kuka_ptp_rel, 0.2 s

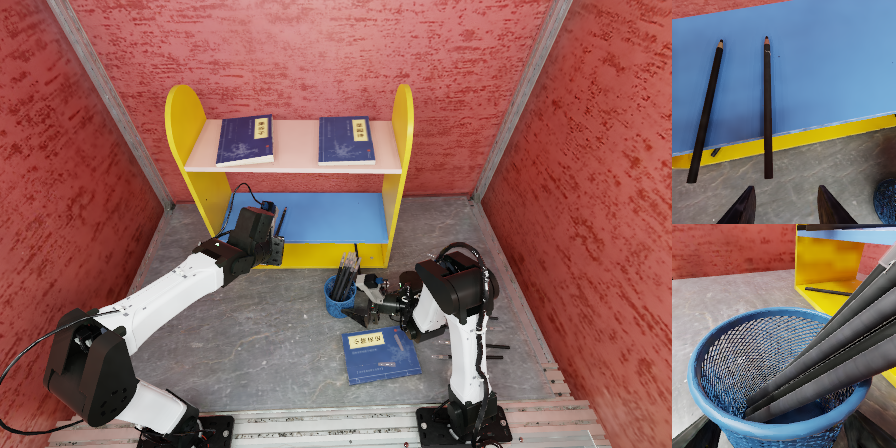R joints 17 122 28 76 -56 -14, 305 -69 53, 27 95 -18, 96 -28 -2, 80. L joints -30 87 68 -26 -13 -12, 388 128 199, 70 -15 -70, -21 -98 -1, 41. Camera -125 -22 855, 66 -2 -75, -3 -100 0

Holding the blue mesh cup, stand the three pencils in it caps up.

R: GRIP(75.0)
L: PTP_REL {A1 1.00, A2 0.20, A3 0.34, A4 -0.60, A5 0.42, A6 -0.07}
L: GRIP(42.1)
